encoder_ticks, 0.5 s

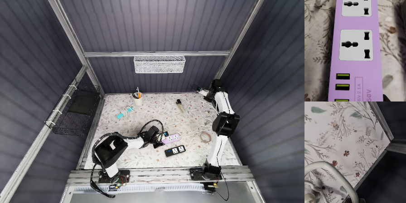R joints -14 130 126 -53 1 -67, 554 -442 161, 52 -14 -84, 65 -57 50, 8. L joints -49 101 43 8 18 20, 224 -33 26, 17 -66 -73, -97 -24 0, 49. Camera -86 49 912, 63 -1 -78, -2 -100 -1
1892,3531,3478,1442,2063,1289,8,1492,3198,2541,2135,2250,2280,49

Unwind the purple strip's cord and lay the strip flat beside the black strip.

1900,3543,3319,1631,2071,1288,23,1491,3200,2547,2120,2247,2275,10
